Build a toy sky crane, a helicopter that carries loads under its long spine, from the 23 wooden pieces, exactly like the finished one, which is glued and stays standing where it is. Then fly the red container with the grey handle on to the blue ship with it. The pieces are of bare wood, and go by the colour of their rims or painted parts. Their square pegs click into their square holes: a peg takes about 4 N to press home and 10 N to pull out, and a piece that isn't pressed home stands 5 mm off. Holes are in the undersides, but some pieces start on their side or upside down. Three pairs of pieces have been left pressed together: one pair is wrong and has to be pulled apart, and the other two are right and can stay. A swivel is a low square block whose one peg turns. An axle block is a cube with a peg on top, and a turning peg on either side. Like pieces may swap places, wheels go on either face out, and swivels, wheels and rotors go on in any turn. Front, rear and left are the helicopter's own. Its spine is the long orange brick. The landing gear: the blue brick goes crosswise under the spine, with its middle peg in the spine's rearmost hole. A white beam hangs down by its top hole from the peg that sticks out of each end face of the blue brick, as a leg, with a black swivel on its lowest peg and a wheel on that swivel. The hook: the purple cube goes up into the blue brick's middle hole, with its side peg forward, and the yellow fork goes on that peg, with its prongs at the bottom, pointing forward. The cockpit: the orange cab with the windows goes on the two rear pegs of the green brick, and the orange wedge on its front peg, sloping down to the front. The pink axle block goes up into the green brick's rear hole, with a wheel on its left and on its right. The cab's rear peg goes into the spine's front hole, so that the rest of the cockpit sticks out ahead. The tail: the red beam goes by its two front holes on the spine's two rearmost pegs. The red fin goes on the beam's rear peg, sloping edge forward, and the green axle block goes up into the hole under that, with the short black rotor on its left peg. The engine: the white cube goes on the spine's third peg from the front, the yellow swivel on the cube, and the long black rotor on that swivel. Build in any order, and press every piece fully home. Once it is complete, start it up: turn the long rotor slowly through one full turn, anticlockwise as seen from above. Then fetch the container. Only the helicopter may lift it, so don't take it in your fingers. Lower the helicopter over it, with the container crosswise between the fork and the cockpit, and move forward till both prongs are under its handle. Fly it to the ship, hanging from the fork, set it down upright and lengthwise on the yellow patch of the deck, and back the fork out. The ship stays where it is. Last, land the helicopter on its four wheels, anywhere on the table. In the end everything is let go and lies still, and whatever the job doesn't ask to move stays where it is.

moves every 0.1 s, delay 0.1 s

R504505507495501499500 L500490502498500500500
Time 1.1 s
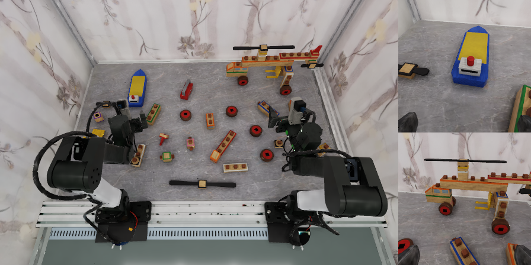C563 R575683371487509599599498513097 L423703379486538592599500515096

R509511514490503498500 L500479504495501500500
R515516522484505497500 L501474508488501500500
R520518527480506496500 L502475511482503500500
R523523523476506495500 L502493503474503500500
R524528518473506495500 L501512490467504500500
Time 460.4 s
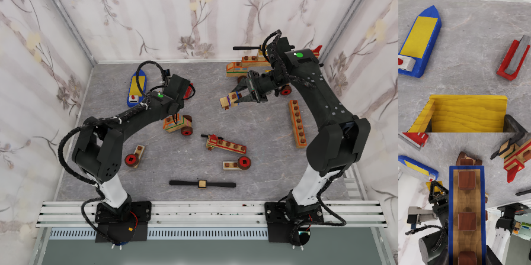C563 R526661363422563500527533410031 L465690389479569570598511518065

R505510491478505510490 L539458505515510498490
R505517491477505510490 L539456503515509497490
R505522491476505511490 L539454502515509497490
R507525493475506513490 L545451499516511497490
R505520494478505511490 L539455500515509496490
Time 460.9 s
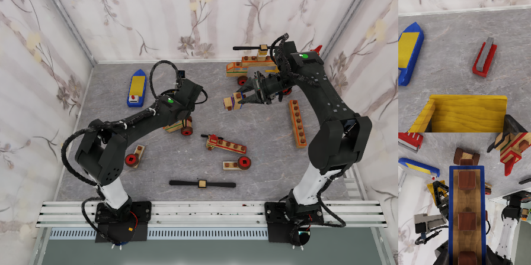C563 R530664364417556498518522404031 L479686385487563577599514504065

R505518495479505512490 L538454497515509496490
R505516494480506513490 L538453495515509495490
R507519493478507515490 L543451492516510495490
R505516493480506513490 L537453494514509494490
R505514494480506514490 L536453493514509494490
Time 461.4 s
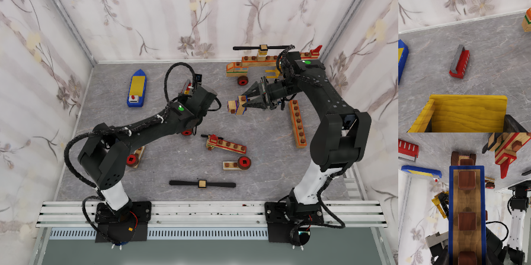C563 R535669364413549498509513401031 L491681381496557582598517493065

R505513494480506515490 L536452491514508494490
R508516493477508517490 L542449487515510494490
R506514493479506514490 L536452489514508493490
R506513492480506515490 L535452487514508492490
R506511492480506516490 L534451486514508492490
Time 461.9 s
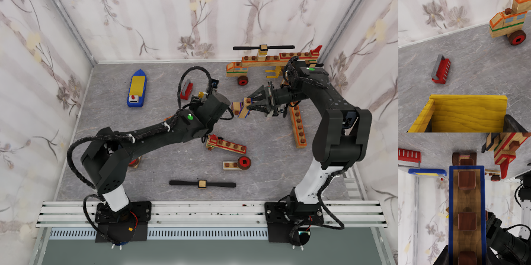C563 R539674365408540501500504400031 L504677374505551586596520482065

R508513491478508517490 L538449481514509492490
R506510492480507515490 L533452484512508491490
R503508492482506514490 L532451483512508491490
R501505493483505514490 L531450481513508490490
R503506492483505514490 L535448476513509490490
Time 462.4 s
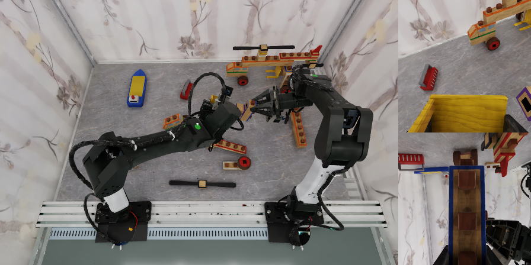C563 R543677365405530505493495400031 L515672366515544588593523473065

R502505492484504513490 L530451480512507490490
R500504492485503511490 L529452478511507490490
R497504492485502510490 L528451477511507490490
R497503492486501509490 L531449471512509489490
R497503491486501509490 L526452476510507489490
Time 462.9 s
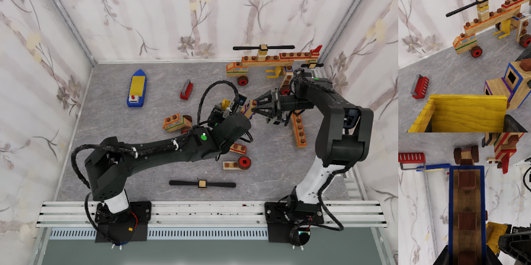C563 R544677365404527507491493401031 L524667357524539589590526465065

R497503491486501509490 L521469483509506488490
R497502492488501507490 L517487489508504489490
R498500494491501505490 L516498490507503489490
R499498496495501503490 L512507493506502491490
R499499498497500502490 L512508495505502491490
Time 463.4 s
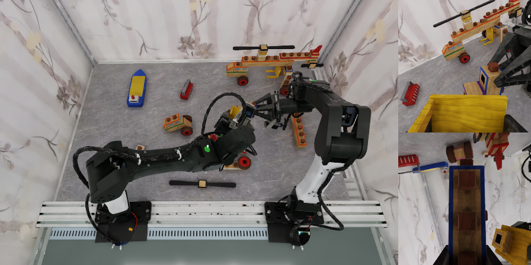C563 R543678363402521505491482402031 L530668350531532590588525460065

L509509498504501492490
L508506499503501492490
L509501499503501492490
L510497501503501492490
L511496503503501492490
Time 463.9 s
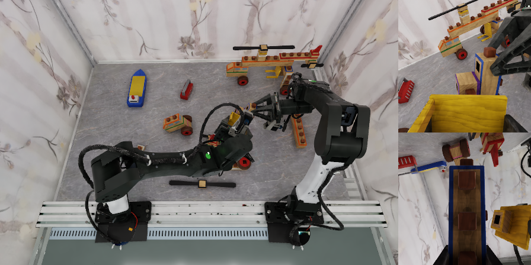C563 R543678362402520505491479403031 L530675350531531590588525461065

L510496504502501493490
L509497505502501494490
L509497506502502494490
L510497505502502494490
L509495505501502494490
